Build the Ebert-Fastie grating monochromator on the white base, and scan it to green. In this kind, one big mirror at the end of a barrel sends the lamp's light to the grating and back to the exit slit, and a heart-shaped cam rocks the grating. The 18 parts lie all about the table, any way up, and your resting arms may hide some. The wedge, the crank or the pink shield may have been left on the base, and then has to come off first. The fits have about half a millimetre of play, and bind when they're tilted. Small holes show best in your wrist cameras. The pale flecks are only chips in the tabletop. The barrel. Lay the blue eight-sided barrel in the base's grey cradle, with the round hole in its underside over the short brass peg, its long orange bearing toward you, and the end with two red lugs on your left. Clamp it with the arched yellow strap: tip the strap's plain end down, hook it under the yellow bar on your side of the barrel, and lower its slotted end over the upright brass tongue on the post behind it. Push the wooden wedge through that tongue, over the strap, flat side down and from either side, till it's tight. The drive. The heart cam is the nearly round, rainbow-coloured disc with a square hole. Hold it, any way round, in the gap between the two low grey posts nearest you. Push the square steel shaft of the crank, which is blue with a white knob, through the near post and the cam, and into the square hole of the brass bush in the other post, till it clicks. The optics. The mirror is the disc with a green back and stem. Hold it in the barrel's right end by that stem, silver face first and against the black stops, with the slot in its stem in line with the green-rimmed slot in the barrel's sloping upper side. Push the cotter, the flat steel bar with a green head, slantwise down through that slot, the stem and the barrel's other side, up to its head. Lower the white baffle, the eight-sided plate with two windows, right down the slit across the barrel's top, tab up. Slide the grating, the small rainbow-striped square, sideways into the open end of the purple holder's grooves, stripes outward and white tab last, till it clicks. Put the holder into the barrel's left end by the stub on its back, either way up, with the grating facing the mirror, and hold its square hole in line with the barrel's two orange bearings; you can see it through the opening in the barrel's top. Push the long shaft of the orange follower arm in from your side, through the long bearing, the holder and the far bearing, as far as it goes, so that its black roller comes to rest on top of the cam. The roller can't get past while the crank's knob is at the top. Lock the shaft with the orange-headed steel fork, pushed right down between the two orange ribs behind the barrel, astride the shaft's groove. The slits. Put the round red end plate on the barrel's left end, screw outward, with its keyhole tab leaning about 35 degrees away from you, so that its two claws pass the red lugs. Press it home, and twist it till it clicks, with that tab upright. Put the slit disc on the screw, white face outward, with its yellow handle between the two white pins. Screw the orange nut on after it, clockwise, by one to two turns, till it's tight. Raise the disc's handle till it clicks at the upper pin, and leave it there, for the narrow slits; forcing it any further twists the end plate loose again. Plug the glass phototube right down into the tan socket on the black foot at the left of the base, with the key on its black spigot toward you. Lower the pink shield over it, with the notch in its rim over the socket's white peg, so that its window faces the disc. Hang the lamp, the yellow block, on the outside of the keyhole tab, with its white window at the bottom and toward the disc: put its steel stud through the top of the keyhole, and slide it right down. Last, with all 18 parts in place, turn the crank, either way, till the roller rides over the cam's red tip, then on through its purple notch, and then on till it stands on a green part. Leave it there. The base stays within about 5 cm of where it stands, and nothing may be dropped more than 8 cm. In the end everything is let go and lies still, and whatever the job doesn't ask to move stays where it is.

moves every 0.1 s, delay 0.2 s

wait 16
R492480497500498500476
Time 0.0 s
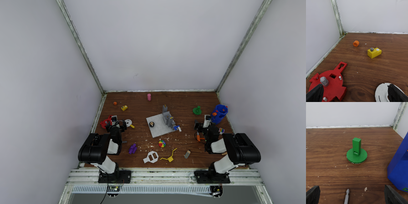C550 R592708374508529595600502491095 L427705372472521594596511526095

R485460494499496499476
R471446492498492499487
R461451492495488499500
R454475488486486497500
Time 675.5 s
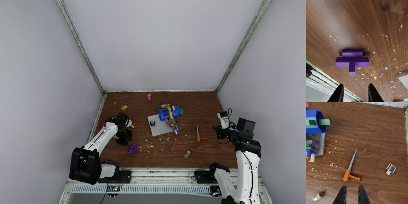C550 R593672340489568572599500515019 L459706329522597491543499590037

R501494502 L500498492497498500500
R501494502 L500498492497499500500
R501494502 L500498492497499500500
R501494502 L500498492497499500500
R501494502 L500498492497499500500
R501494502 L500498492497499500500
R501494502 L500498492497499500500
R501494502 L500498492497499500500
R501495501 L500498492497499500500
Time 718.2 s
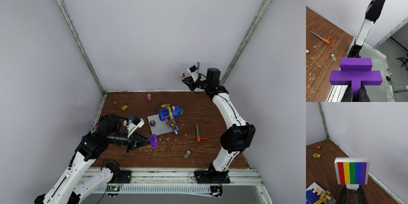C550 R549636410434528570570489571015 L494640303594534499518448416012

R469447491525489502490 L501501503
R467446489526488502490 L501502502
R471451491524490502490 L501503502
R468453488524489502490 L501503502
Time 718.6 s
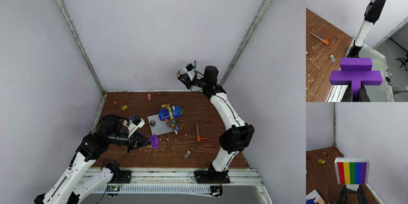C550 R539627406425517564560478577015 L495639303594533499517448416012

R467454486525489502490 L501503502
R473458488523491503490 L501504502
R472457485524490503490 L501504502
R470457482525489503490 L501504502
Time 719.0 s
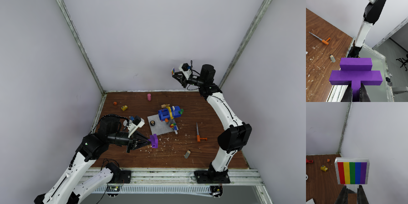C550 R529620403417507555550466580015 L495639304594533499517448416012

R476461486522492503490 L501504502
R472461482524490504490 L501504502
R471462479526489504490 L500503501
R477465484522492504490
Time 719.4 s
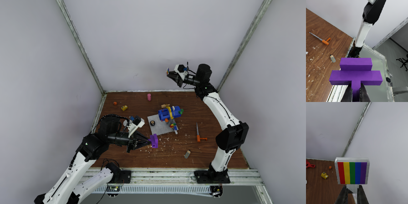C550 R520615398410499544540455580015 L495640304594533499517448416012

R474467480524491504490
R473468477526490505490
R468471472529488506490
R465475470530487506490
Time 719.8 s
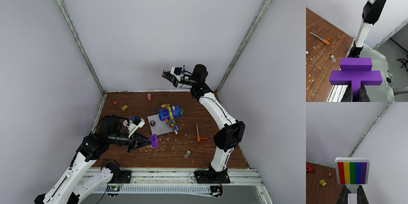C550 R512612393405492532530443576015 L495640304594533500518448416012

R465482469530487506490
R466490471530488506490
R468500473529489506490
R470508475527490506490
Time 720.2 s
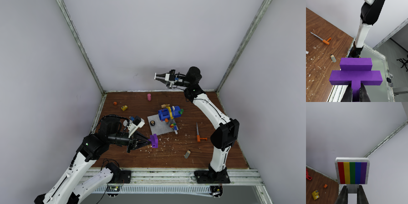C550 R501610383402485512519427565015 L495640304594533500518449416012

R477508481522493506490
R480512484520495506490
R481515485519496507490
R479520484519495507490
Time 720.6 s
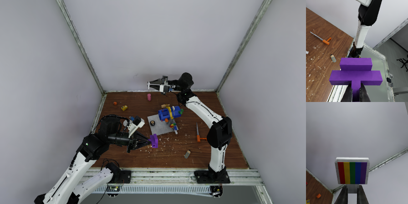C550 R491616376402483495512415551015 L495640304594533500518449416012

R484512489515497506490
R488515490513499505490
R492517490512501505490
R491524488512501505490
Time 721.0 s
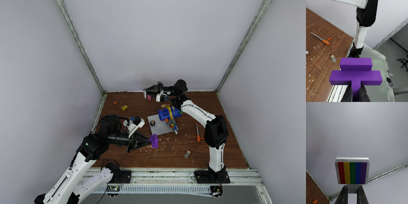C550 R486626371403482485510409541015 L495640304594533500518449416012

R492513489510501506490
R495510486510502506490
R498513485509503505490
R499521482507504504490
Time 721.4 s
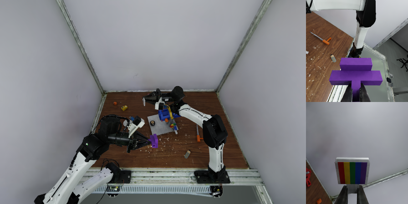C550 R484638367403484481508407536015 L495640304594533500518449416012

R500505485508504505490
R506492480509505507490
R511485475509506507490
R514490469508507506490
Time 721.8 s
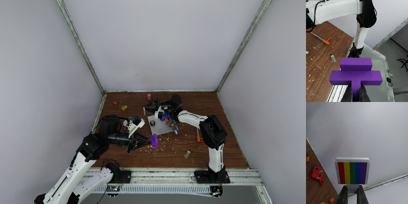C550 R484653362403488480503407538015 L495640304594533500518449416012

R509485478508507506490
R509484478507508506490
R512484477506508506490
R516487469505508505490
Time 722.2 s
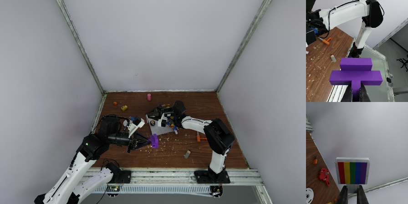C550 R488658352402490480502407536015 L495640304594533500518449416012

R511481478506507506490
R511479479506507506490
R510479481505508506490
R512483479504507505490
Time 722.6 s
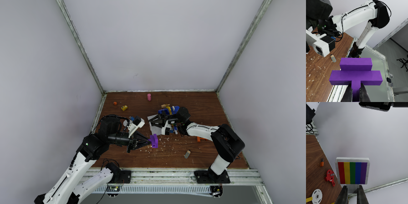C550 R493660342402491482502407536015 L495640304594533500518449416012

R510480481505507505490
R507481489504507505490
R503480493503506505490
R500480496502506504490
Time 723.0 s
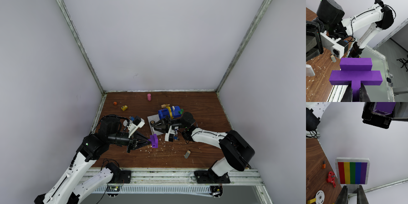C550 R497660333402491483503406534015 L495640304594533500518449416012

R499479497502506504490
R500478498502506504490
R500479498502506504490
R500480499502506504490
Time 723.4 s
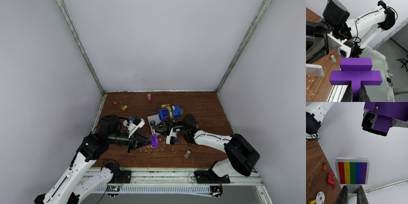C550 R498658329402491483503406533015 L495640304594533500518449416012

R499481498502505504490
R499481500502505504490
R499483502502505504490
R499484504502506504490
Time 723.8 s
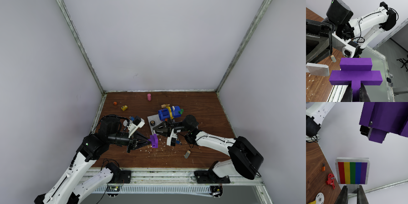C550 R499657327402491483503406533015 L495640304594533500518449416012

R499484505502506504490
R498483505502506504490
R499483505502505505490
R498483505502505505490
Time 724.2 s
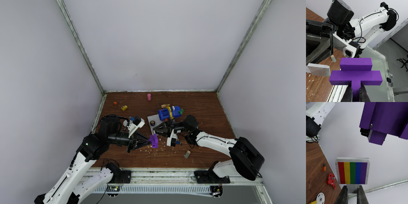C550 R499657327402491484503406534015 L495640304594533500518449416012

R499482505503505505490
R499482505503505505490
R499482505503505505490
R499482505503505505490
R499482505503505505490
R499483504503504505490
R499485502502503504490
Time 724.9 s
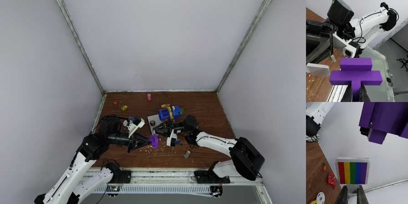C550 R499657327402491485504406534015 L495640304594533500518449416012

R499488502502502503490
R499490501
R499491501
R499492501
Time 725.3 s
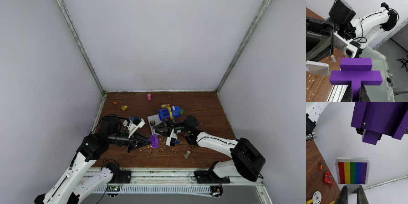C550 R499655328401489488506406532015 L495640304594533500518449416012

R499492501
R499492501
R499492501
R499492501
R499492501
R499493500
R500496500
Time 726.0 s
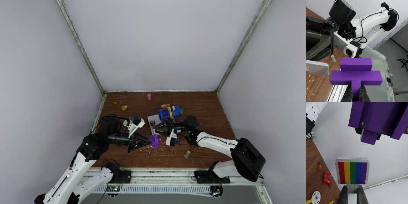C550 R498654328401489488507405532015 L495640304594533500518449416012

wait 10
R500498498
R500496496
R500495494500499500490
R499496493
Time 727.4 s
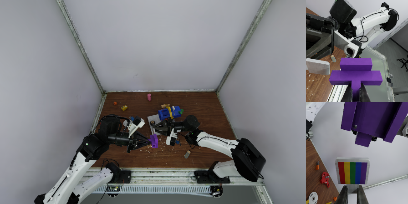C550 R498652328402487488509405531015 L495640304594533500518449416012

R498497494
R498497494498499498490
R498499497
R499501499
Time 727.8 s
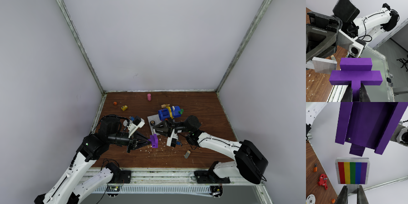C550 R499649325402486487509405530015 L495640304594533500518449416012

R498504501
R498505501
R499504501
R499504500
